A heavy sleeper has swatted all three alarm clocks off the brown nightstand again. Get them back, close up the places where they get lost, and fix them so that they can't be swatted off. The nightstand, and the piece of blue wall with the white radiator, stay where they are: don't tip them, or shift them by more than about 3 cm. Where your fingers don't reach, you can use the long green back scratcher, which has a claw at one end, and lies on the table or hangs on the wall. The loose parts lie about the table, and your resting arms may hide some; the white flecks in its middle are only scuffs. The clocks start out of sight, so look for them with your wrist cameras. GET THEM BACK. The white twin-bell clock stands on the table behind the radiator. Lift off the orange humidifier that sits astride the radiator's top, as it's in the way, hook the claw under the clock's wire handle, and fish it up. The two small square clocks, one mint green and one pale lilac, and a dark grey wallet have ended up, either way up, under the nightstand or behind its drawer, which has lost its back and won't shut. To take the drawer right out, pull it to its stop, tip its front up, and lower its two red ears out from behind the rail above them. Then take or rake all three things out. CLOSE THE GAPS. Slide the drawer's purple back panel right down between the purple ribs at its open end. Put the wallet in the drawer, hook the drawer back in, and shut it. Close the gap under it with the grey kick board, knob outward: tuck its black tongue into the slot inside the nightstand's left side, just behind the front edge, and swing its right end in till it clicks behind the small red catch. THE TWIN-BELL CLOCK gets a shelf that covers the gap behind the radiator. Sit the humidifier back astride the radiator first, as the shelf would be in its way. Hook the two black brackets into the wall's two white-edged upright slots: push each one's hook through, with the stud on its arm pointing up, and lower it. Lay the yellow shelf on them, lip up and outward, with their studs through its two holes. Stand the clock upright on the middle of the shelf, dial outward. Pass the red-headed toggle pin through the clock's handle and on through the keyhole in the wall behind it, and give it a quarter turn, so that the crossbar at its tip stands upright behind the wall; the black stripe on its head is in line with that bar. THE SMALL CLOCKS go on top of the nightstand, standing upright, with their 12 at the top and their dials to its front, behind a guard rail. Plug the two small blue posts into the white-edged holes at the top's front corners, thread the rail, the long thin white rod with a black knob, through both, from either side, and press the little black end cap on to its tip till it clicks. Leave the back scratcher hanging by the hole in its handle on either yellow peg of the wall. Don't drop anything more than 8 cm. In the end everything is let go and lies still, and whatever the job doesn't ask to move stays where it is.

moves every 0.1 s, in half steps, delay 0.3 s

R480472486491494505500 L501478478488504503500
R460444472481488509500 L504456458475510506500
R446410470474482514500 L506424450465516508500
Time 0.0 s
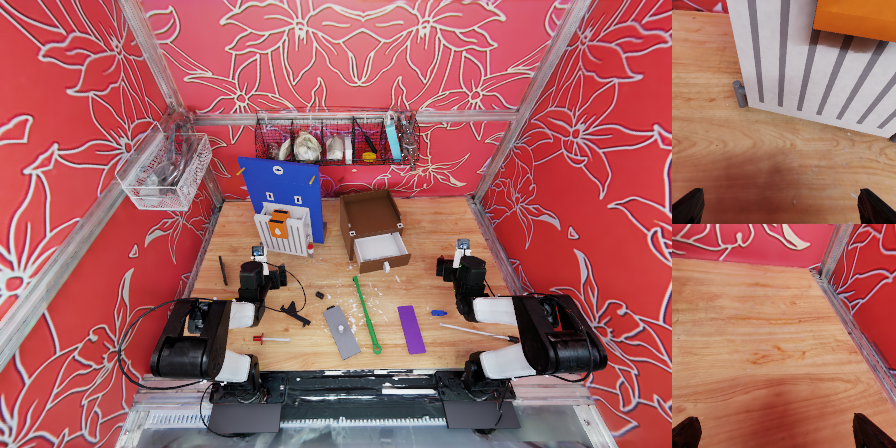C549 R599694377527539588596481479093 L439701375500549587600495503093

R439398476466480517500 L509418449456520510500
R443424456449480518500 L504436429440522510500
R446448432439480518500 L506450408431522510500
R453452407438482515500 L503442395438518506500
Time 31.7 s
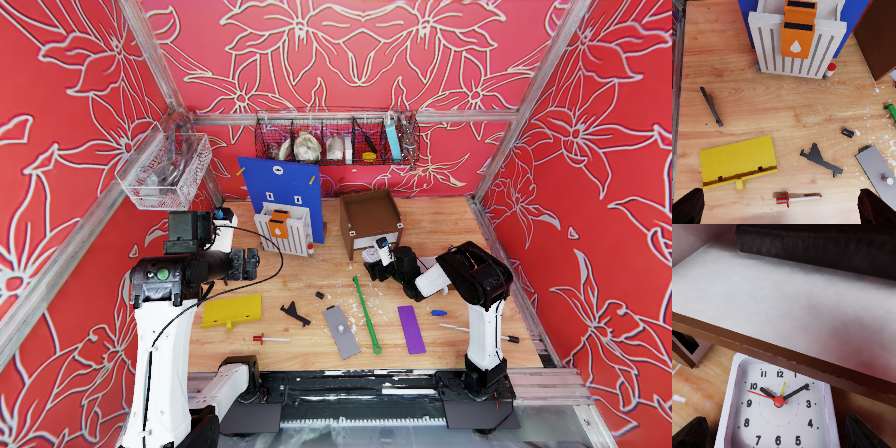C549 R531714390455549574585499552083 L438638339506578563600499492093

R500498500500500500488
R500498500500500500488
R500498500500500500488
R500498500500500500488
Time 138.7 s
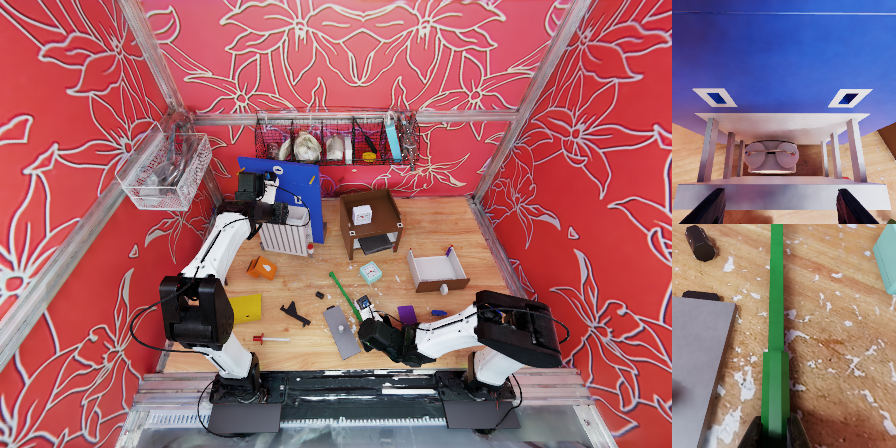C549 R516715331464568564587499550016 L450660400515570569598499480067

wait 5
L514502471497510507500
R500498500 L526506444494520513500
R501498498503500499490 L530506432492524516500
R501498498503500499515 L540506428492532521494
R502500501503500499515 L548510434494538526494
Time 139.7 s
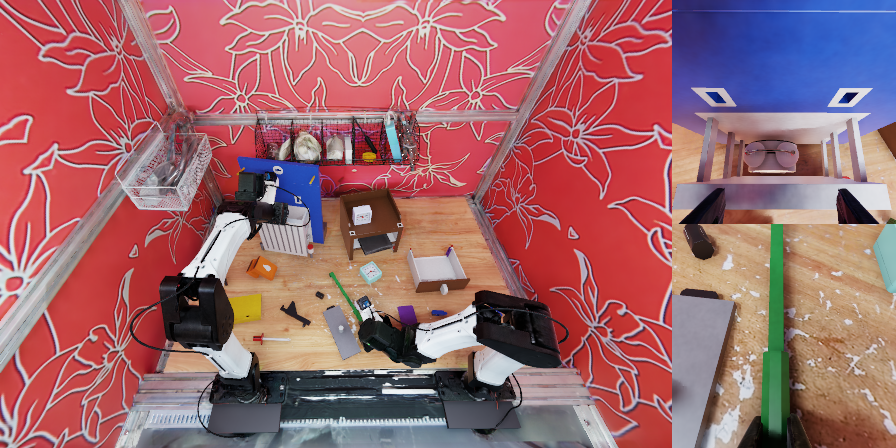C549 R516716331464568564587499550016 L450660399515571569598500479067

R502498501503502499513 L557526436491544529495
L558536439488548530500
L551534442490548531500
L549534443491548529500
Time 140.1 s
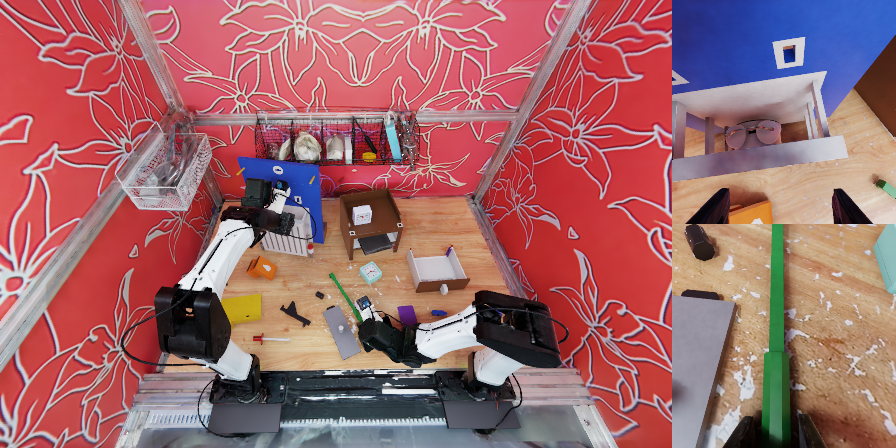C549 R516715331464568564587499550029 L457662390518575563593508464061

L547534442493548530500
L547534442493550530500
R510486483500496504500 L544532443493550530495
R520470467501490512500 L542530444494550528495
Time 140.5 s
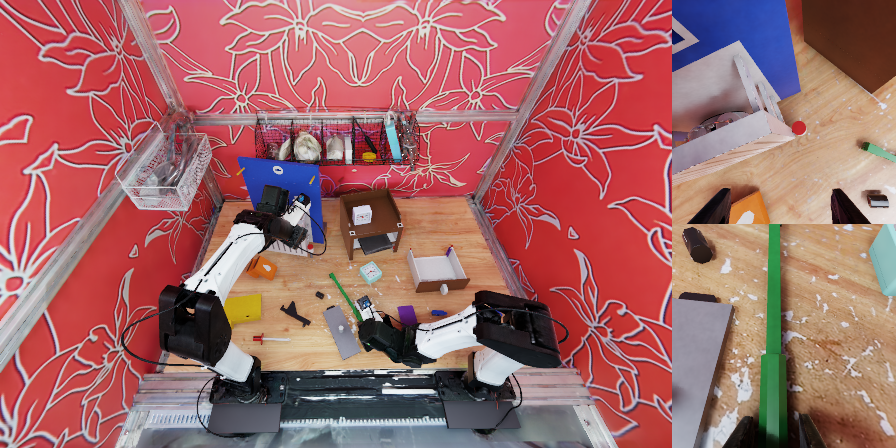C549 R516715332465567565587498549029 L467668382522581554580517443060

R543472452499486506500 L538532447494548528500
R551480447496484498500 L536538446492546527500
R544496459495486491500 L524530458492536521500
R543482485495496491500 L519532460492534521500
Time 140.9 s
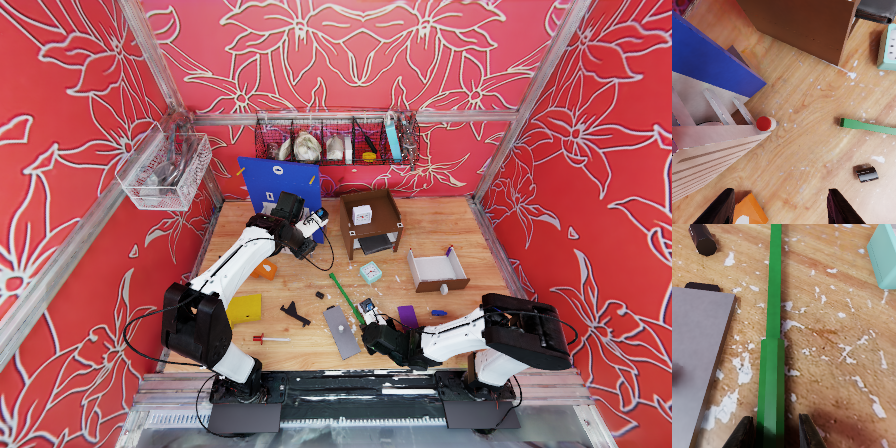C549 R519714328462566564586499552029 L475672375524585546561524425056

R542460509495502496500 L518534462491534520500
R540444519496506500500 L520536461491534520500
R542442533495508497500 L522538457491536520500
R541448539491510491500 L520536457491536520500
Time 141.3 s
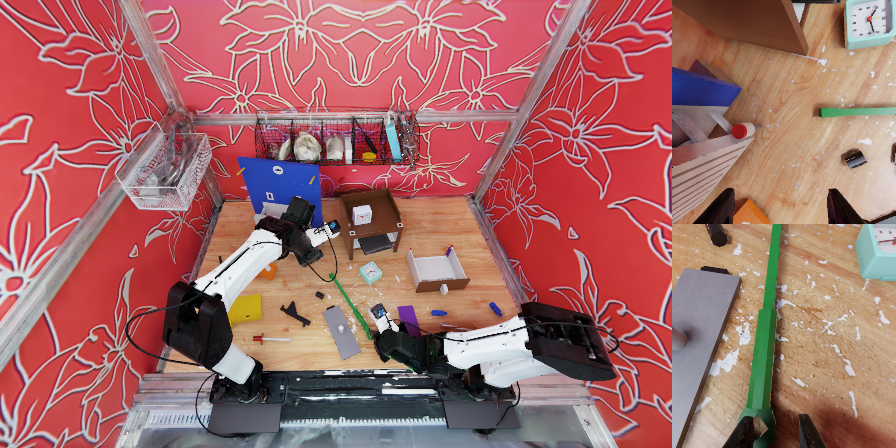C549 R525709324459566563583499555029 L480675370524588541544528415056

R540450543490510489500 L520534458491534520500
R543448540489508490500 L520534458491536520495
R547448537489506490500 L518536458490536522495
R548450534490506493500 L518534458491536520500
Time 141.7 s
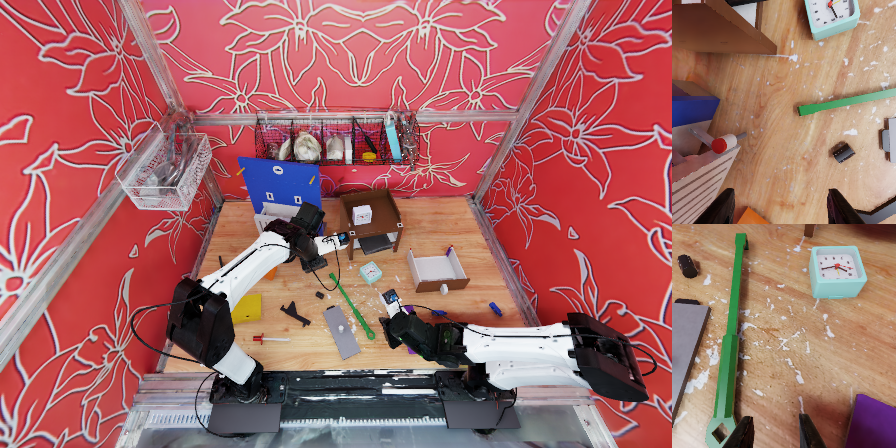C549 R532700331465567566588500547029 L484678366523591535527529408056

R547448531490506493500 L516532457491536520500
R551446528489506495500 L516532457491536520500
R550446526489506495500 L513530458491536520500
R554442521490504498500 L513530458491536520500
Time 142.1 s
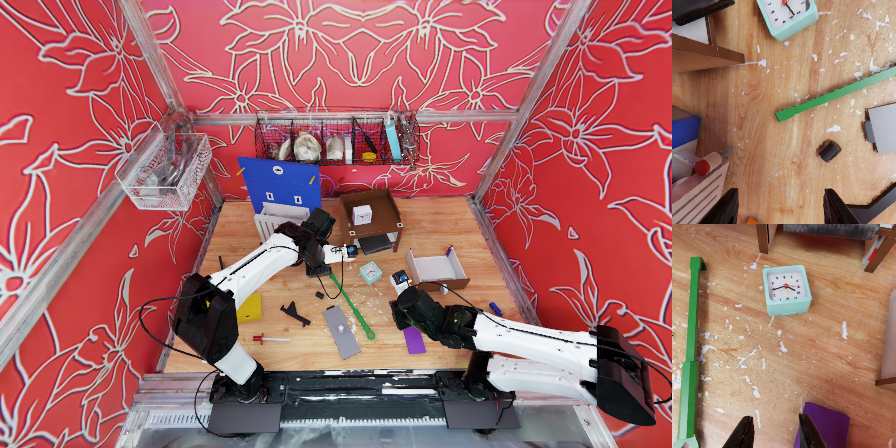C549 R540693338473570566592498539029 L488681362522593530511528405051

R555442515490504498500 L513530458492536518500
R556444513492504498500 L513526458493536519500
R557442507491504500500 L513528458492536518500
R560440504491504500500 L511530457491538520500
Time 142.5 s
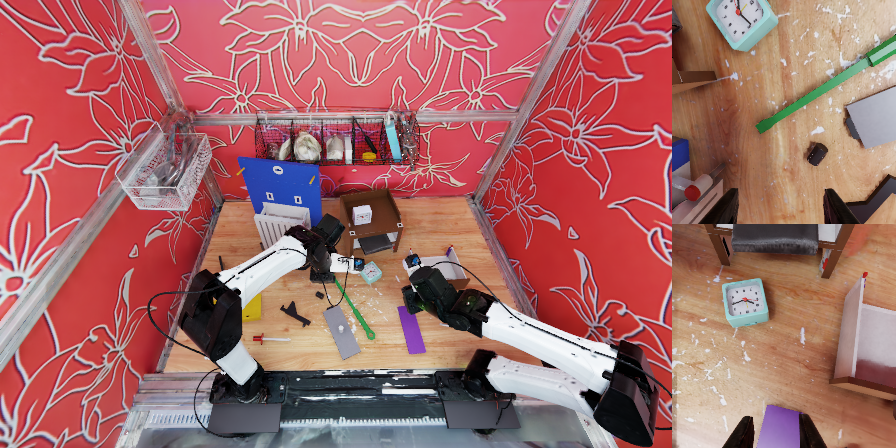C549 R551685345482573566595496530029 L492685356519595524490526404051

R557442500492504503500 L508528460491536520500
R556440493494504504500 L509526458492538518495
R557440487494502504500 L511524459492538518495
R555442486494502504500 L510522460492536516500
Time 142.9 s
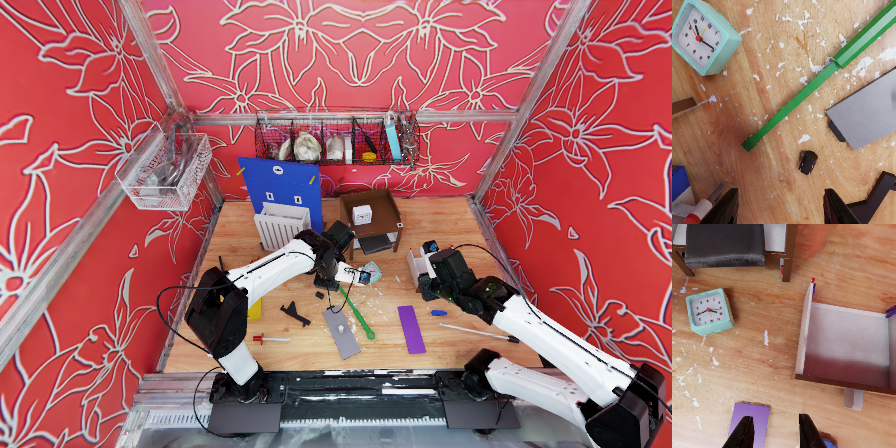C549 R560678348488575565597496523029 L496688352517597520474524406051

R555440477494502504500 L510524460492538518500
R553442467491500505500 L512522461492538518500
R548446463491500505500 L511520463492536518500
R546442468497504505500 L512518466492536516500
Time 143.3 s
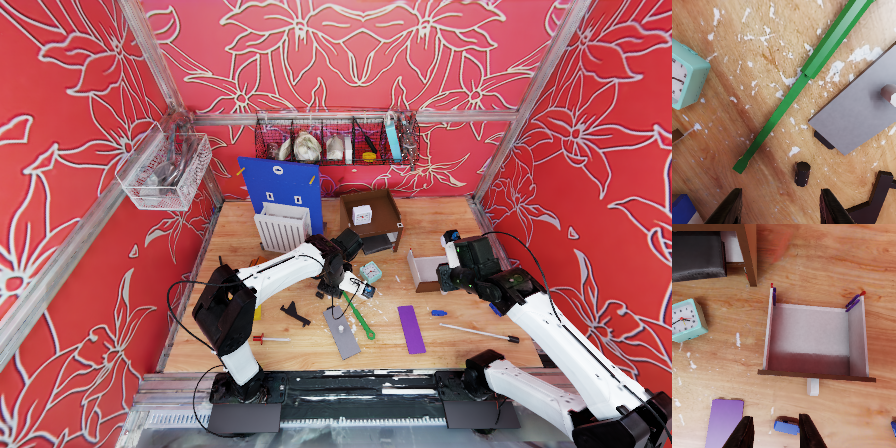C549 R573669349495577563599496513029 L499692347513598516455520413047

R543438474504506506500 L511514468493534514500
R546432477508510506500 L509514467493534514500
R534440483510508507500 L506512472493528514500
R512458488508500506500 L513518468492534516500
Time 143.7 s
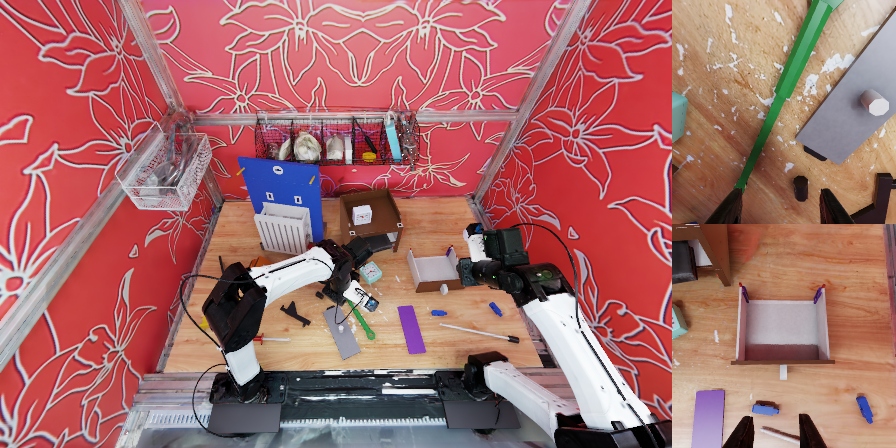C549 R584661346500579561600496505029 L502695343509599512440515422047

R493478490505494504500 L516520466492538518500
R487484494503492504500 L513518468492534516500
R486482496505492504500 L511518476493526514500
R490480498506494505500 L509514485492520512500
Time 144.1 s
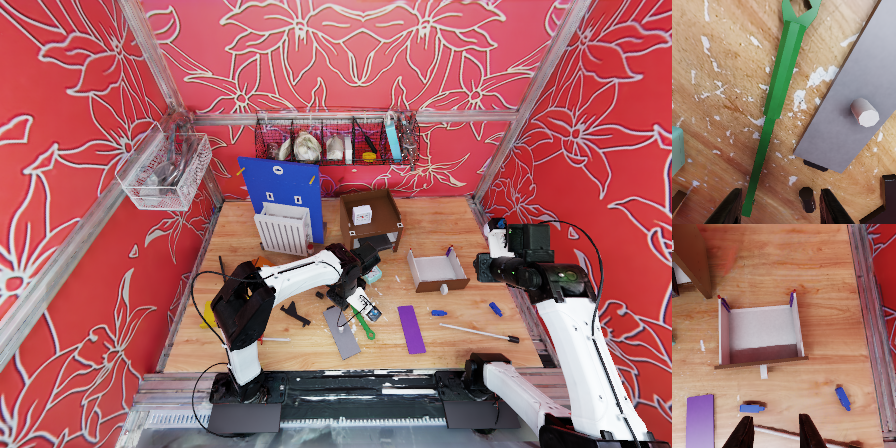C549 R592654345504577563600497497029 L506698340505599510428511431047

R490480498506494505500 L511514490493518510500
R489482499506494505500 L510512487493516510500
R494488499505496503500 L507512486493514510500
R498494499 L506510487493512510500
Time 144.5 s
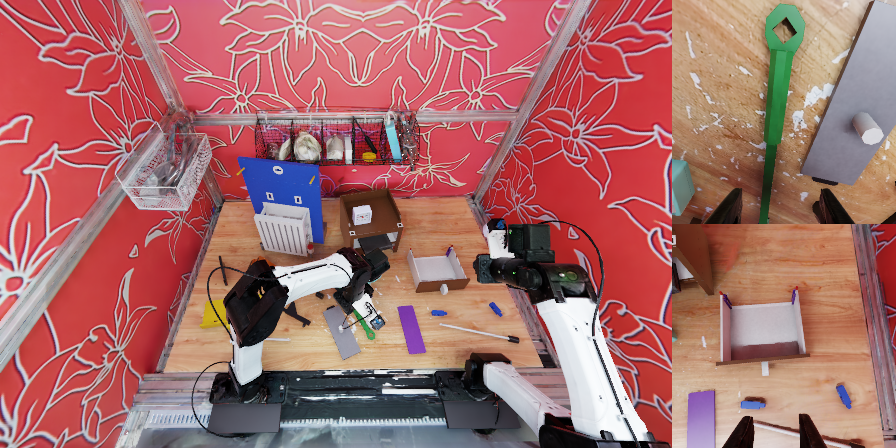C549 R591654344503578563600497498029 L509701338502600508420507441047

L504510486493512510500
L502510486493512510500
L498508486493510510500
L493504486493508510500
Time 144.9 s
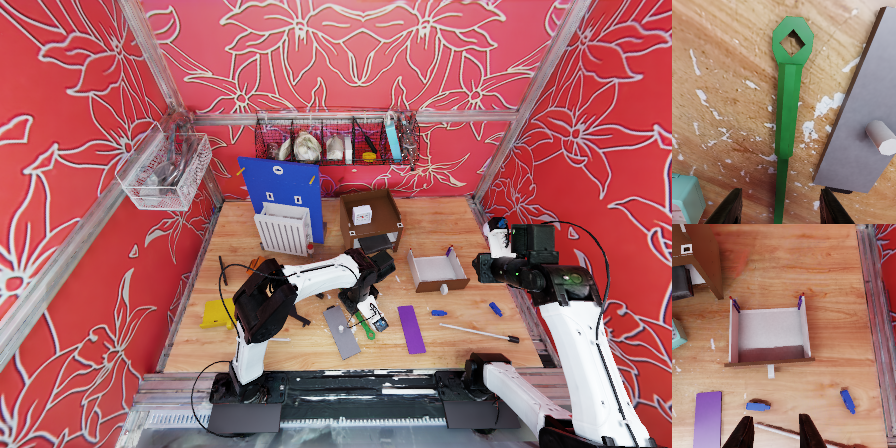C549 R590652344500576565600499501029 L513703338501600508417505445047

L491502487494506508500
L489502486494504508500
L487502485494504508500
L487502485494504508500
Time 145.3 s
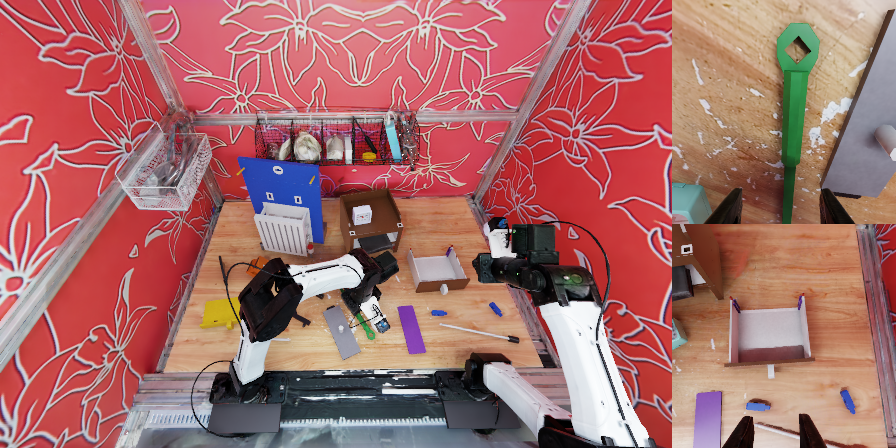C549 R590652344500576565600499501029 L514704338501600507415504447047

L491502487495504506500
L493502492496502505500
L495500496
hold
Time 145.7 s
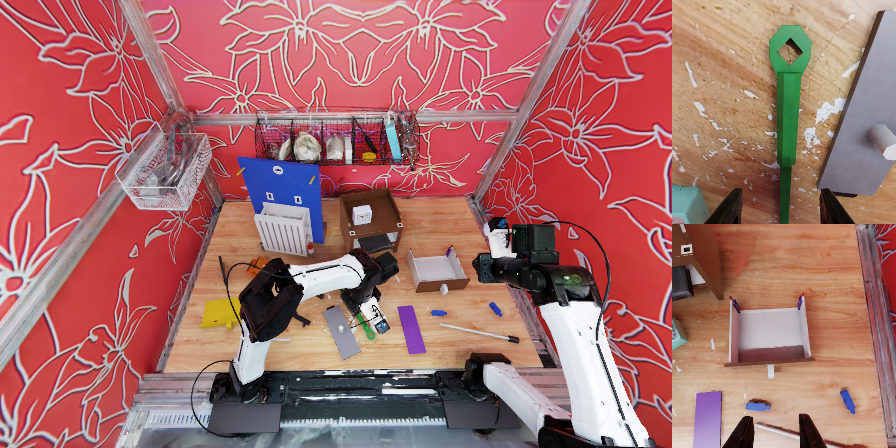C549 R590652344500576565600499501029 L513704337499600506414502448047

hold
hold
hold
L506520505
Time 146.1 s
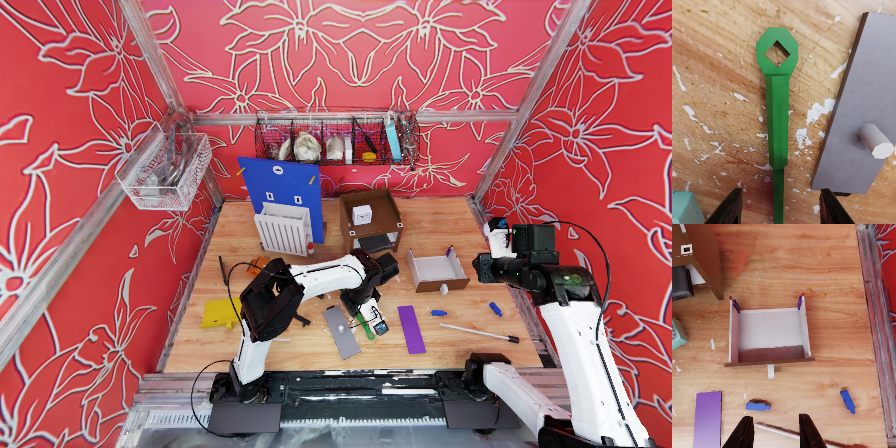C549 R590652344500576565600499501029 L513704336497600505414500449047

L508536511502500496500
L512548512
L510548511503500495500
L508542511503500495500
L506530507503500495500
L500526504
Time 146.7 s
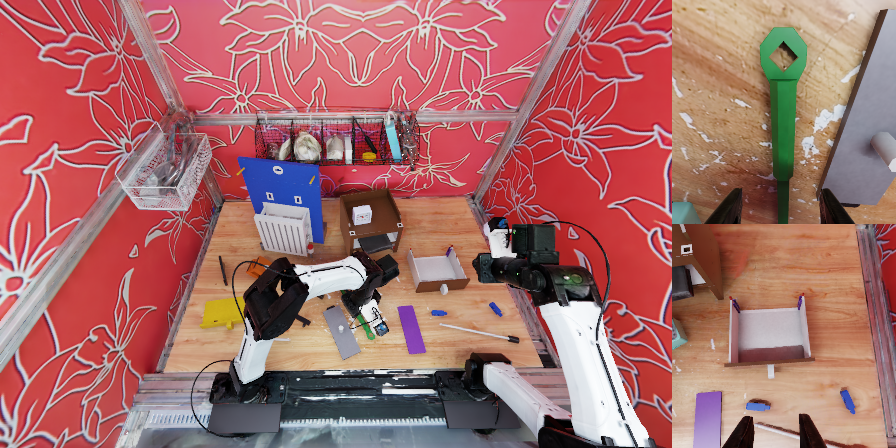C549 R590652344500576565600499501029 L514708337497600505414500449047

L496526503499498497500
L491526500497498501500
L491528500
L489528499
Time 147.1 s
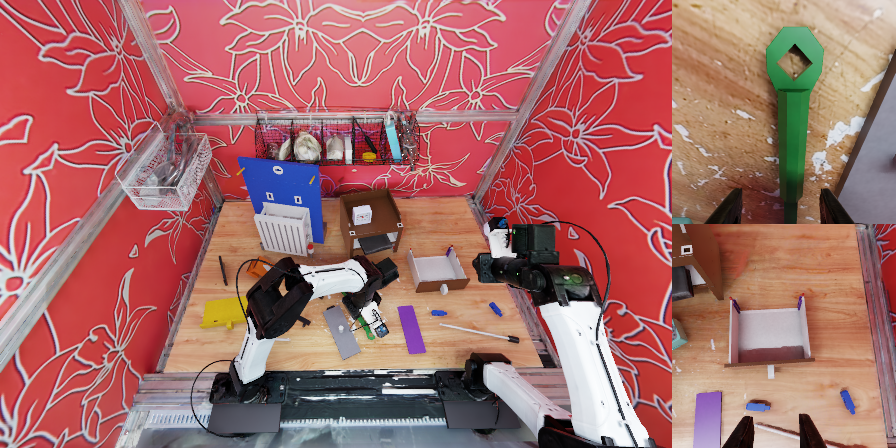C549 R590652344500576565600499501029 L515711337499600506413502450047

L487526499496498503500
L491520500
L493516501
L495512502
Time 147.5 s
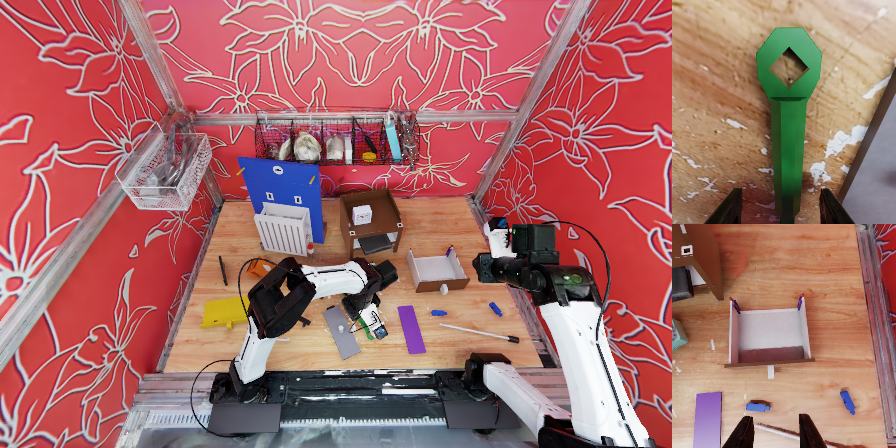C549 R590652344500576565600499501029 L514714337498600506413501450047

L495508502
L495508502
L495508502
L495508502
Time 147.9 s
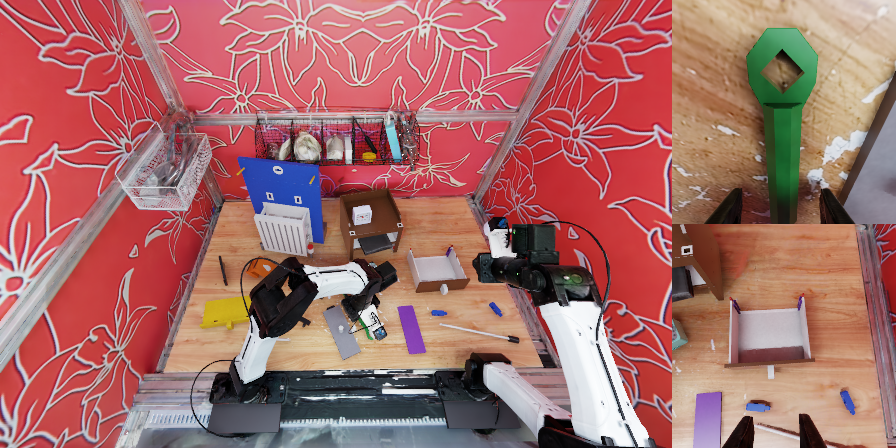C549 R590652344500576565600499501029 L513715337497600505413500450047

L496508500
L498504499
hold
hold
hold
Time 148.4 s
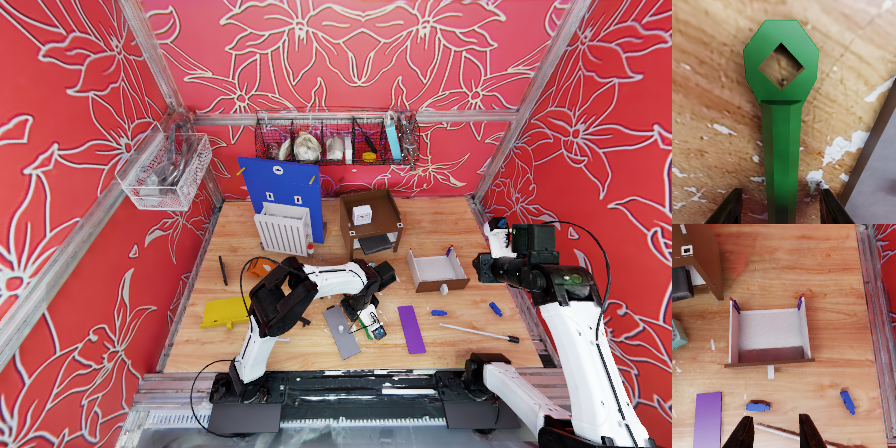C549 R590652344500576565600499501029 L513716337497600505414500449047

L498502499500500500460
L498502499500500500460
L498500499500500500473
L500500500500500500485
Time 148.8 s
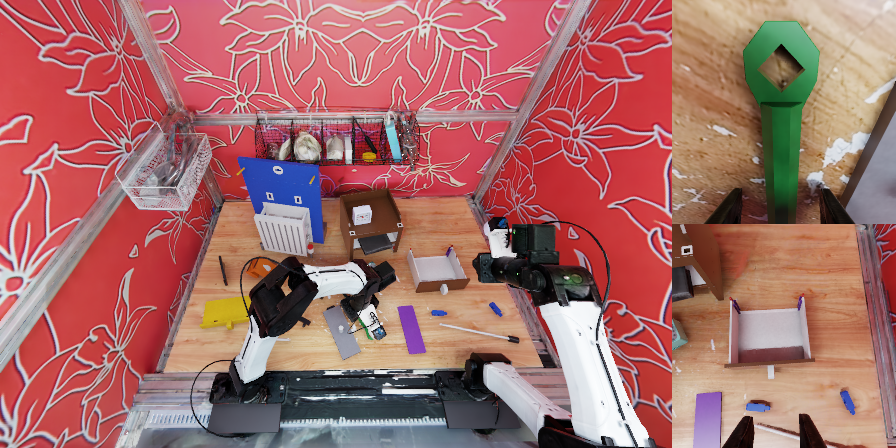C549 R590652344500576565600499501029 L513716337497600504414500449036

L500500500500500500485
L500500500500500500485
hold
hold
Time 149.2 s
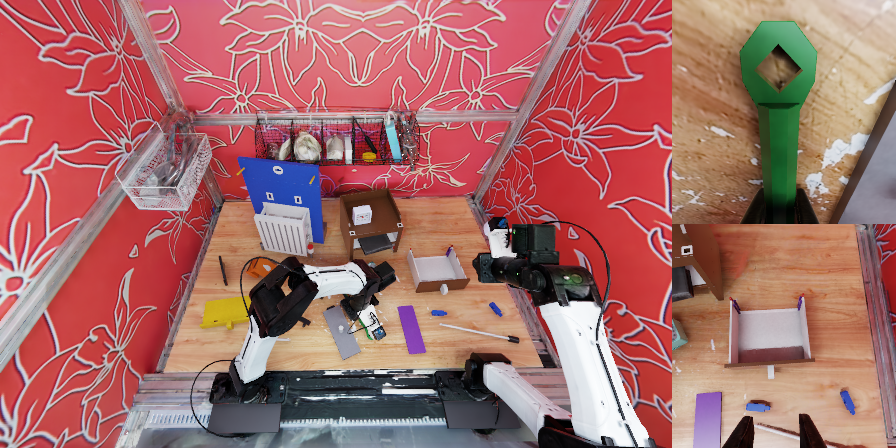C549 R590652344500576565600499501029 L513716337497600504414500449016

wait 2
L504470502501496498490
L508440502501492494490
L508440502501492494490
L494424508505480485490
L475414510508468477490
L467412522511458472490
L477416535513454468490
L492428545513452467490
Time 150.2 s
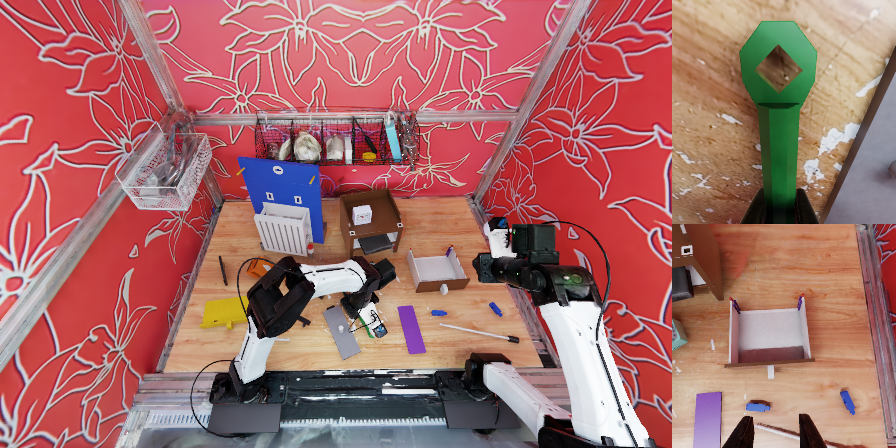C549 R590652344500576565600499501029 L512712337499600504416501446016

L497436549513452467490
L498436552513452464490
L501430555513452462490
R480500524505492503500 L504432553515458463490
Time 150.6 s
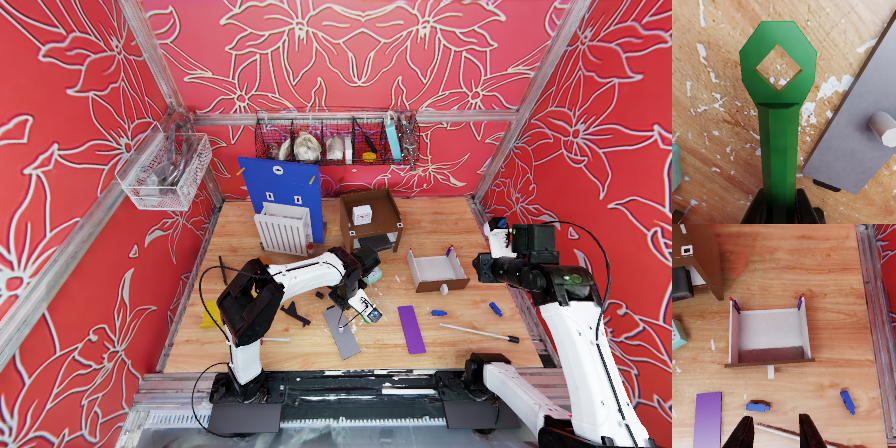C549 R590652344500576565600499501029 L506702342509599509431513429016

R460498548511484505500 L507434547514462465490
R444496567516476508500 L506438543513466468490
R454494556514482507500 L509448533512476475490
R449492558516480508500 L508446535512476475490
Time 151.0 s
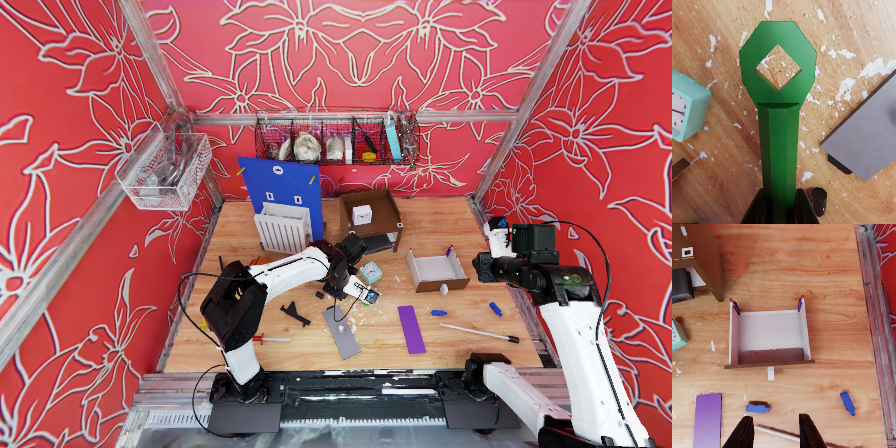C549 R589652345499575566600499502029 L503697349519597517451524416016

R439488560518476508500 L505442536513474473490
R425486566522472510500 L500434542514470469490
R443486551517480510500 L504440535515476474490
R439488549517478510500 L505438536515476474490
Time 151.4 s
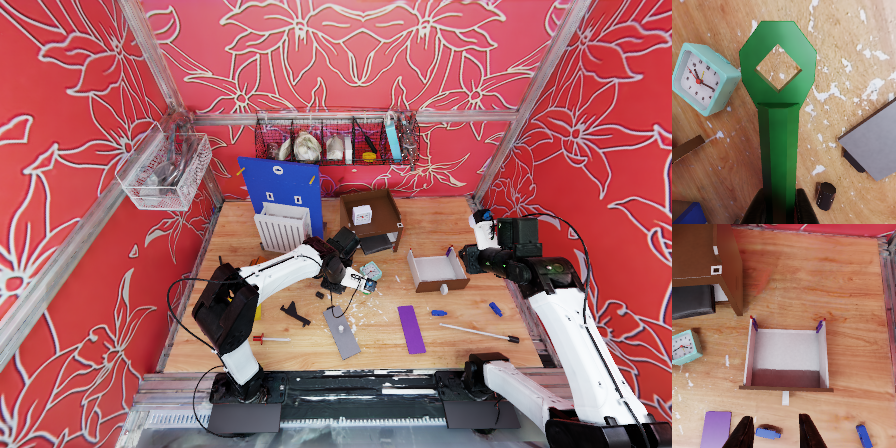C549 R582653353491571570599500512029 L502693353524595521464529411016

R431484547521476512500 L505436537514476471490
R415486555523472513500 L499432544514472469490
R407488553523468513500 L495424548517470468490
R406484551523470513500 L495420548518468466490
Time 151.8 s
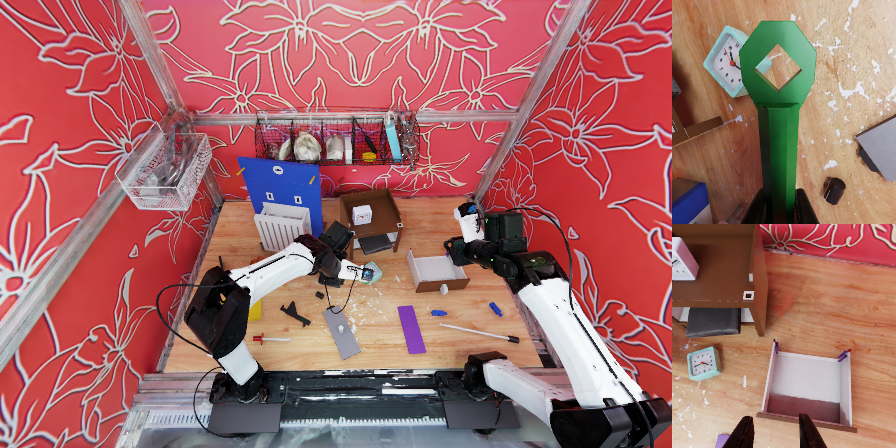C549 R574652361481565574597502523029 L501689357528592527477534409016

R405480546525470514500 L496422547518470466490
R402480540525468514500 L493420548519470465490
R400482535524468516500 L493418548519470465490
R400482530524468516500 L493416548519470465490
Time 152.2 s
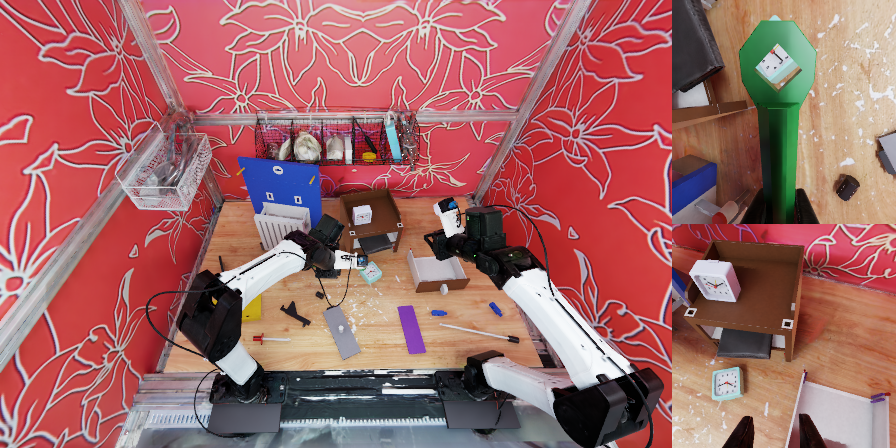C549 R561652368467558575593504537029 L498684363533588534494538408016

R397482522524468516500 L490412549520470463490
R395482517525468516500 L489410548521470464490
R397482513524468516500 L487408547522470462490
R397482507524468516500 L485406546522472462490
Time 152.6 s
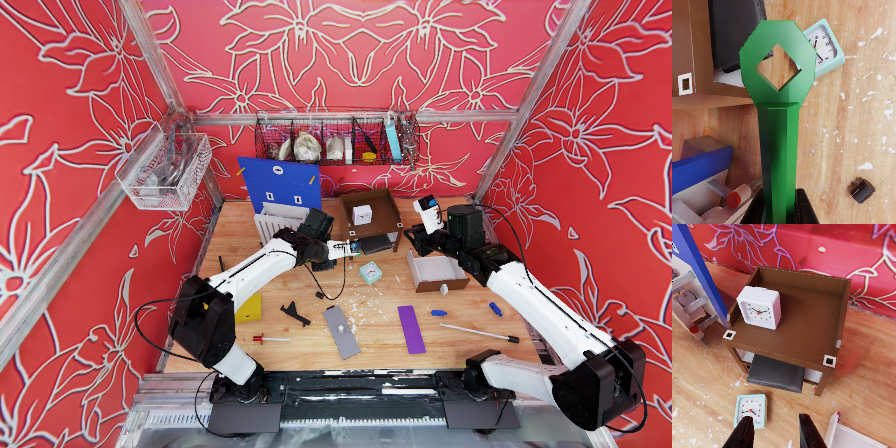C549 R547652373453549574586505551029 L494678369536583542512541409016

R397482503524468516500 L483404545522472462490
R395484497524466516500 L483402545524472463490
R395488493524468516500 L482400542524474463490
R395490488524468516500 L481398540526474464490
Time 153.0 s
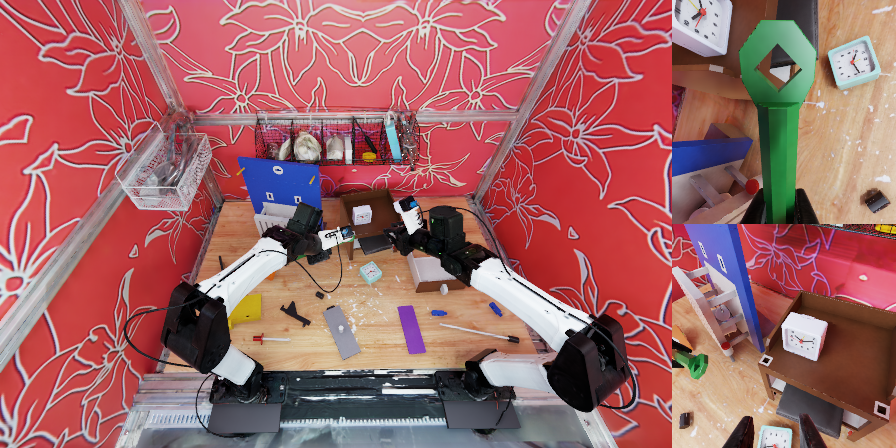C549 R534652374441540570578505562029 L491673373539577550528542414016

R395490484524468516500 L479396541526474464490
R424486489520476514500 L487410532523480469490
R426492494518478513500 L486408531523482469490
R421496498516480512500 L481402531526480468490
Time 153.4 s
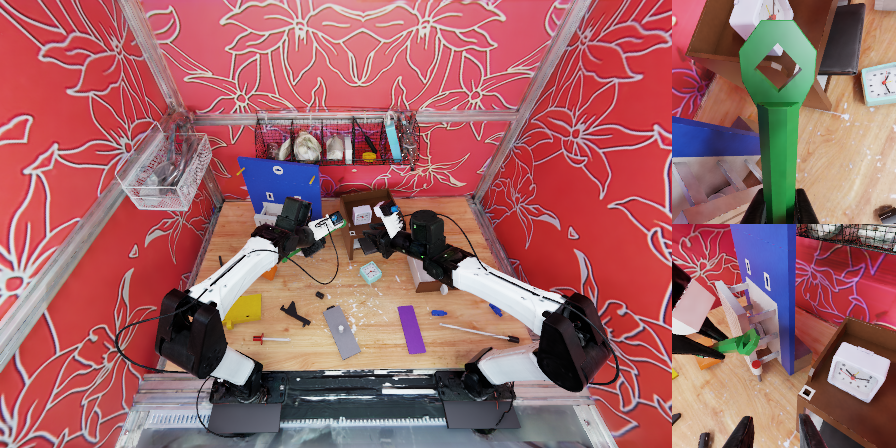C549 R517652373427529562566504575029 L486665379540570559547540421016

R405506500516476512500 L473394534528478464490
R426500498514482509500 L483402527527482471490
R455476501515488509500 L476392528529480467490
R478456501515494511500 L469386529530478463490
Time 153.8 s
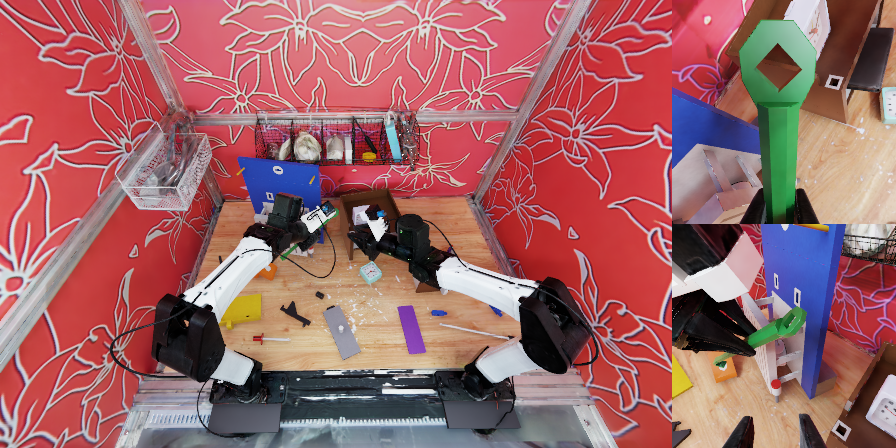C549 R506655373420522556558502581029 L482660383541564566558537428016

R484454501513494510500 L469388529530478465490
R485464499510494507500 L462376529533478462490
R486470498508494506500 L461370526536478462490
R489478499507496503500 L465376523534480465490
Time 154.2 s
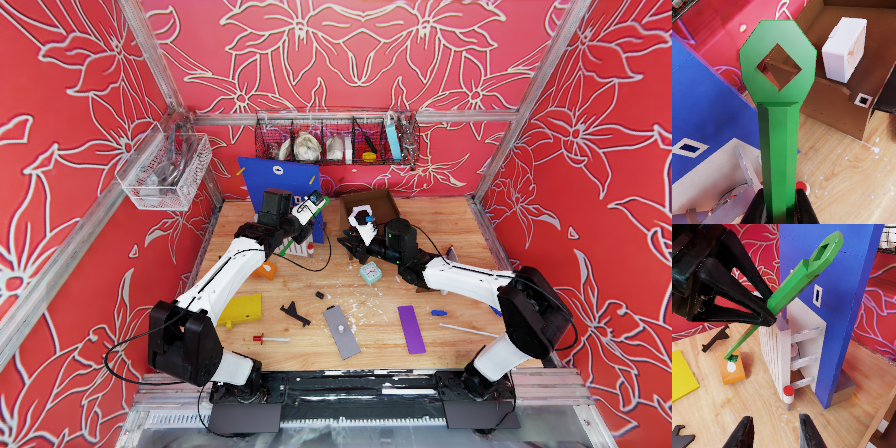C549 R500657373417520553554501584029 L477654387540556573570533436016

R492492498 L461368522538480462490
R495502497 L460362519538480461490
R496506498 L461366517538480465490
R498506499 L456358513541480464490
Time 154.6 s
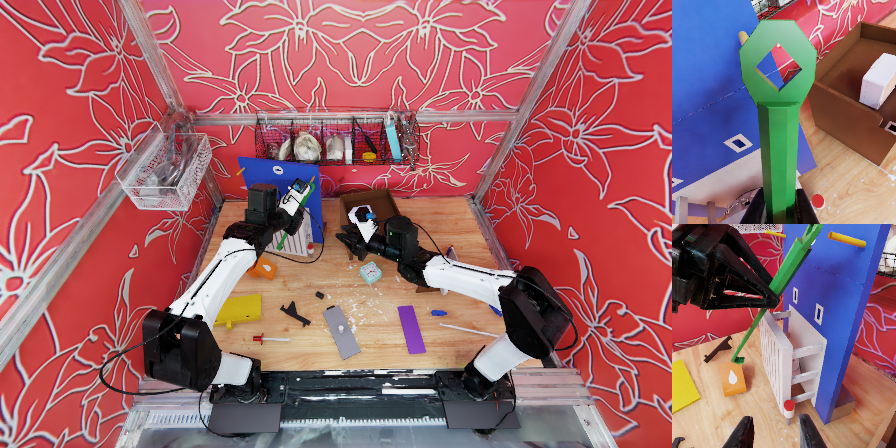C549 R499653373416515552553500585029 L470646390537547580580527447016

R499506502 L454352509542482462490
R501504503 L455354507543482465490
L451348506545482466490
L450342503547482467490
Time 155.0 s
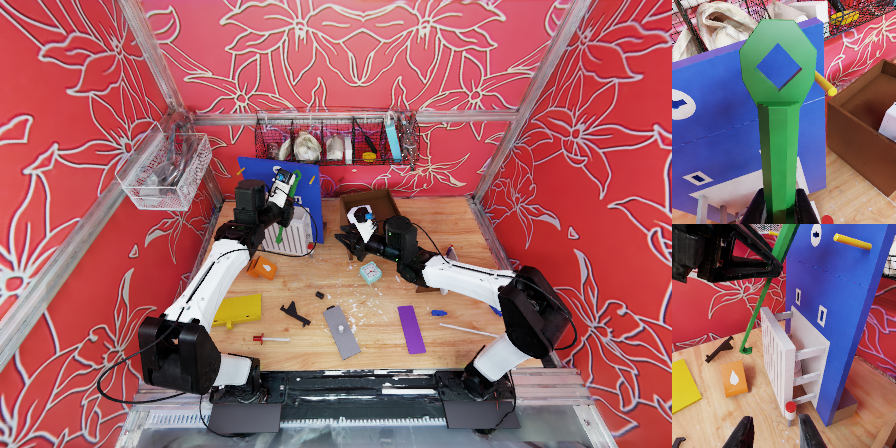C549 R498653373416515551552499586029 L463638393534536587589518458016

L461358499543488474490
L469364495541490477490
L469362495543490478490
L459352498547488476490
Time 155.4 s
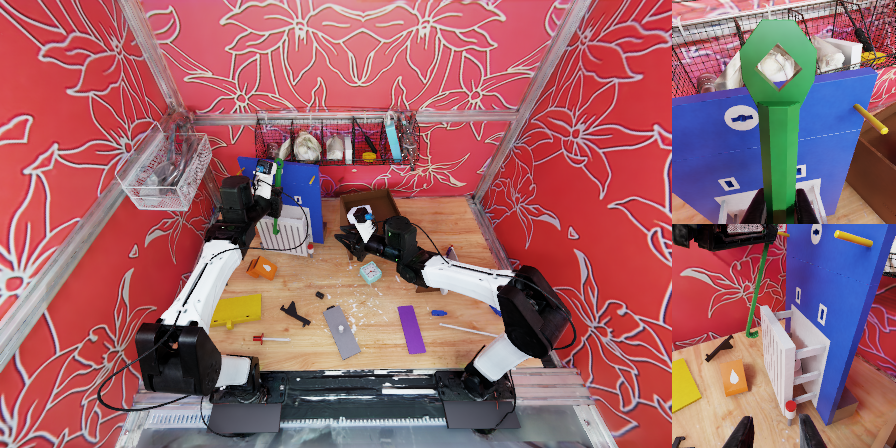C549 R498653373416516551552499586029 L455630396529526592594509468016

L456364515545486479490
L461384526541488484490
L479408521532494488490
L489424510526496492490
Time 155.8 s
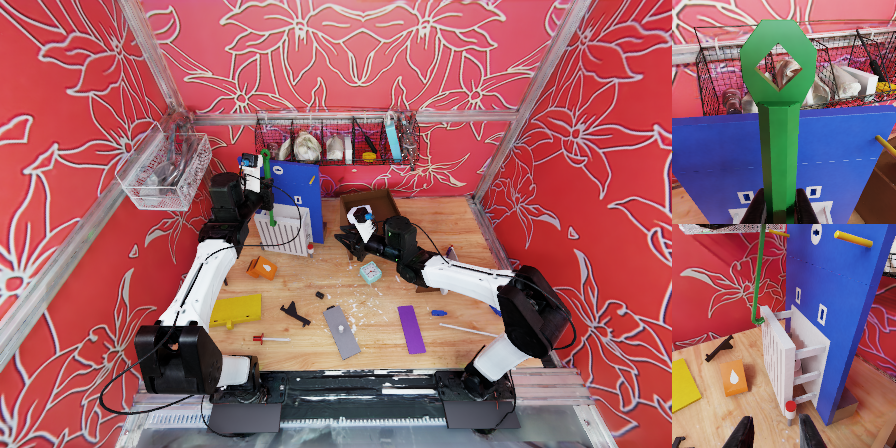C549 R498653373416515551552499586029 L449623398525516596597502475016

L495420496527498495490
L500412491529498496490
L498412490529498496490
L498416490528498498490
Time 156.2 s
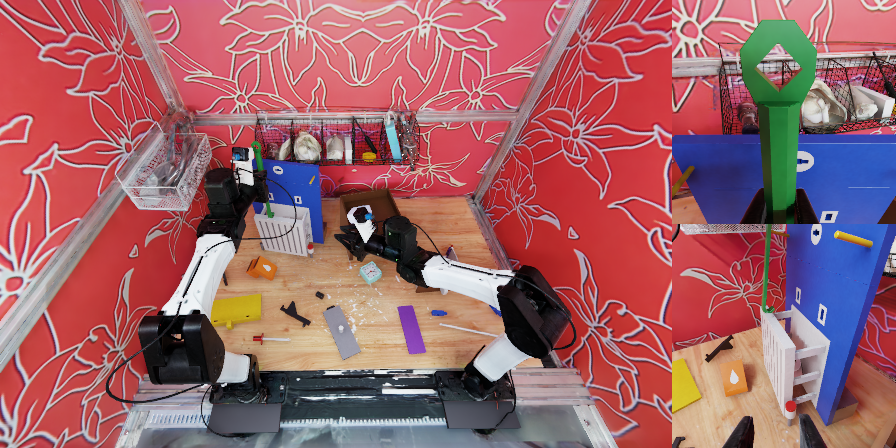C549 R498653373416515551552499586029 L446622403522512597598499478016

L498438490528496498490
L495474491525496498490
L499506497516496499490
L503528504507498499490
